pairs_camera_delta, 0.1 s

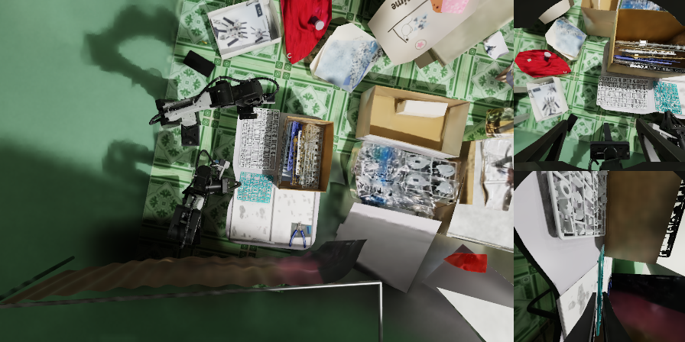R -82 57 1933, 92 -4 38, 38 4 -92, 9. L -6 -261 1667, 44 -2 90, 1 100 1, 94. Camera 1985, 5 1 -100

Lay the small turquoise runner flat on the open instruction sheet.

R: position x=+0 y=+0 z=+0 rotation rx=+0.0 ry=+0.0 rz=-0.1 grip=-9 | L: position x=+0 y=+0 z=+0
